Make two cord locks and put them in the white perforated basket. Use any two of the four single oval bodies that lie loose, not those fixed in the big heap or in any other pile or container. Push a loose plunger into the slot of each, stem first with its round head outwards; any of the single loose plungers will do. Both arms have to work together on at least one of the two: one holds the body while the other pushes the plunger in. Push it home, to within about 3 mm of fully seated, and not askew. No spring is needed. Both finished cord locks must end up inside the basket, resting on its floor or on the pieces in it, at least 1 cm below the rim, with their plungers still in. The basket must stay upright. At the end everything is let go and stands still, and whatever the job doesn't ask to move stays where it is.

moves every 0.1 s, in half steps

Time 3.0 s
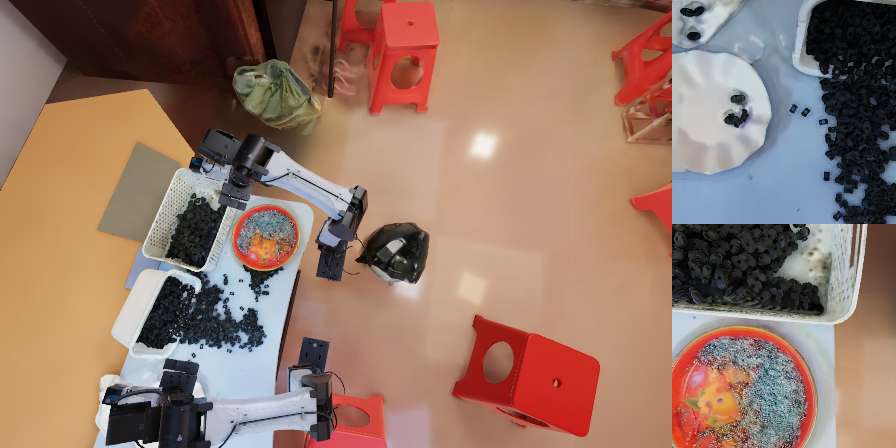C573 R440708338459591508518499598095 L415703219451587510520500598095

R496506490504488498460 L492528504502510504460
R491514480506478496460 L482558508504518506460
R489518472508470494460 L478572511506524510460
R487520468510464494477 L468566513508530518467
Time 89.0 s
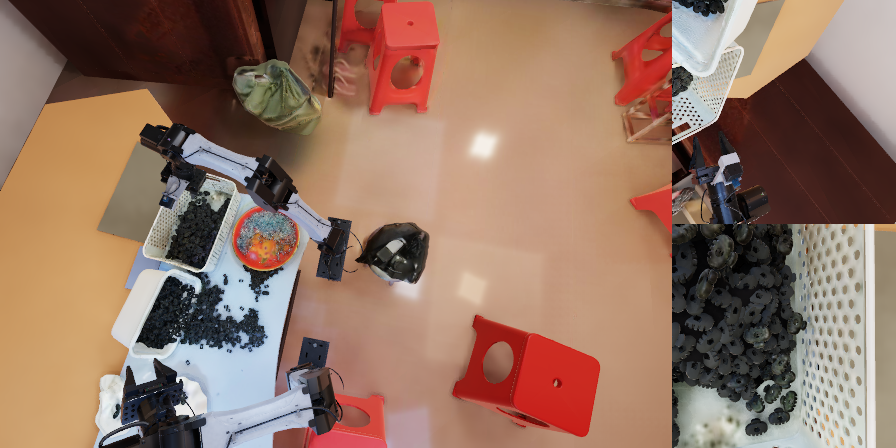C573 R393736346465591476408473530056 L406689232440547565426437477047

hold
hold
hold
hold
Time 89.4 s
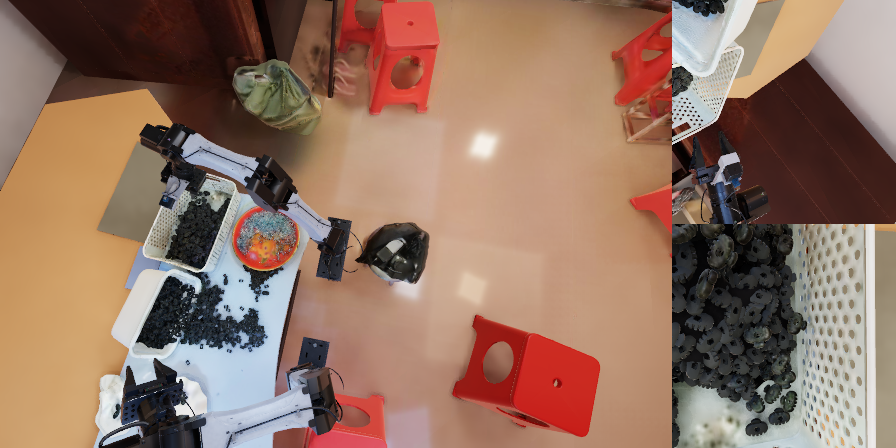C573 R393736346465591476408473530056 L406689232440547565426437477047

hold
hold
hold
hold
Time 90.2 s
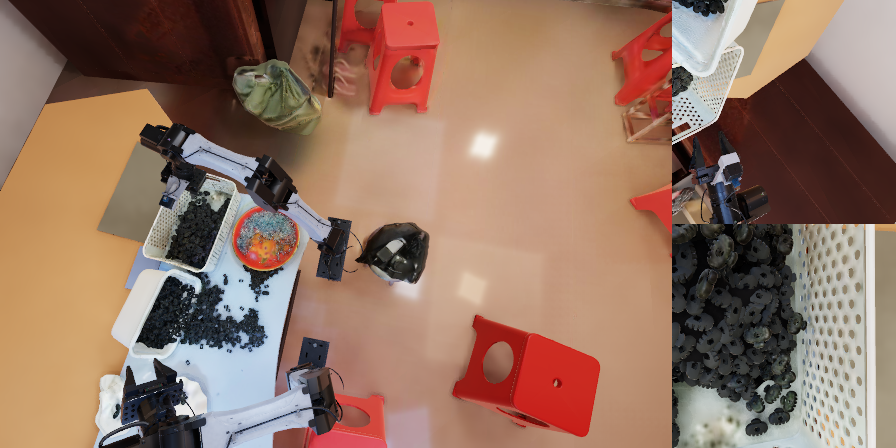C573 R393736346465591476408473530056 L406689232440547565426437477047

done
